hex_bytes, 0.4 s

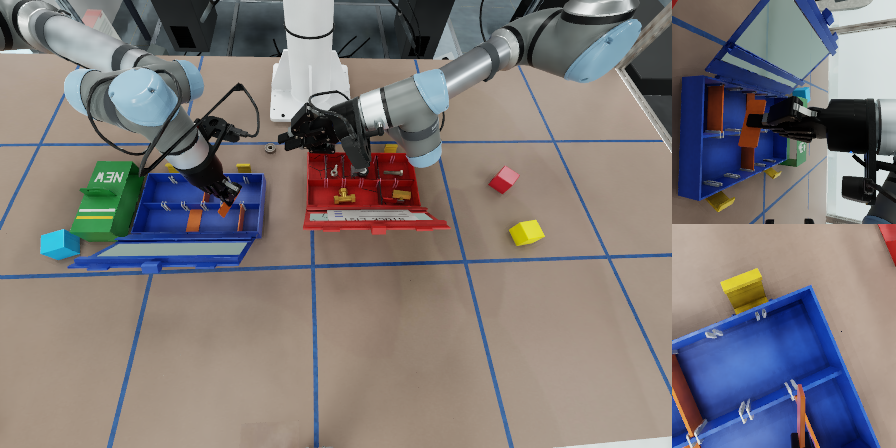R -232 610 338, 11 99 -1, 93 -10 -35, 3. L -80 487 418, -90 42 -4, -42 -91 -2, 25. Camera 704, 4 91 42, 100 -5 0

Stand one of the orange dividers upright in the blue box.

75773D87E8BB80D588FFC800800800800800800B8D
